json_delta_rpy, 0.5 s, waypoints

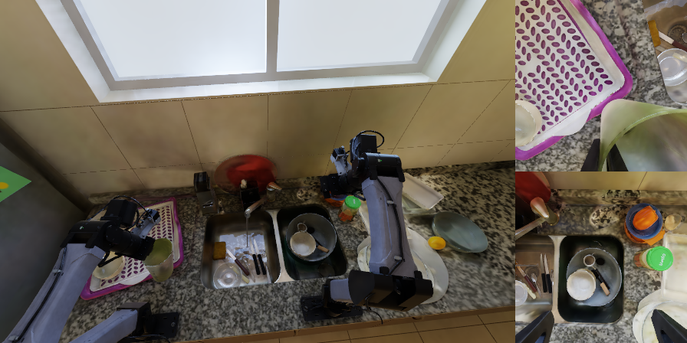R 278 -353 305, 46 1 -89, 2 -100 0, 92. L 190 289 181, 25 -5 -97, -36 -93 -5, 7. Camera -122 -64 839, 69 -5 -72, -9 -100 -2

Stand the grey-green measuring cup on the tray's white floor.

{"right": {"position": {"x": 0.0, "y": 0.0, "z": 0.1}}, "left": {"position": {"x": 63.9, "y": 97.9, "z": -1.0}, "rotation": {"roll": -2.4, "pitch": -2.3, "yaw": 16.5}, "grip": 0.00}}
